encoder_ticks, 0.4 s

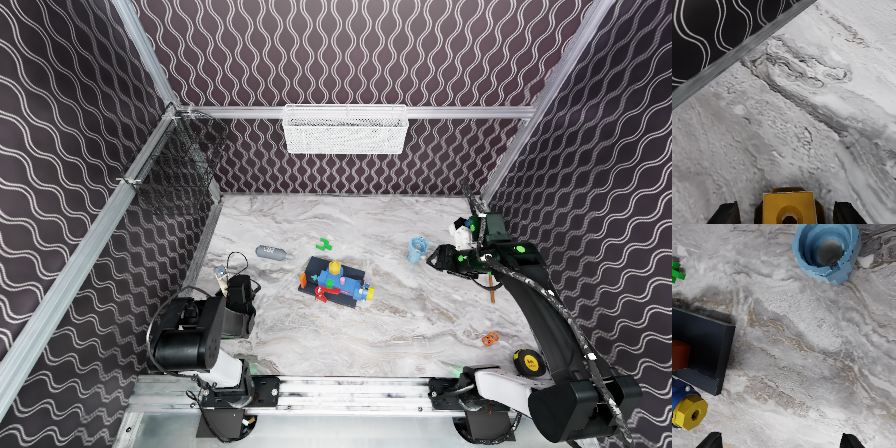R joints 5 71 69 -61 -16 17, 284 -230 220, 42 32 -85, -6 -92 -38, 55. L joints 2 89 11 43 -30 -21, 299 401 40, 68 54 -49, 63 -78 0, 47. Camera -104 45 890, 62 1 -79, 1 -100 0
2110,2852,2831,1359,1865,2245,55,2076,3062,2173,2535,1703,1810,47

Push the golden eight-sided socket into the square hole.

2110,2852,2831,1359,1865,2245,56,2077,3063,2174,2536,1704,1811,3
